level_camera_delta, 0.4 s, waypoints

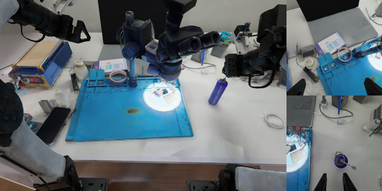R 287 342 410, 0 77 64, 100 -1 1, 27. L -232 260 502, 29 71 64, 91 -1 -40, 94. Camera 552, -1 75 66, 100 1 0

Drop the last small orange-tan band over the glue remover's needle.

R505463469496499501567 L500500500500500500501
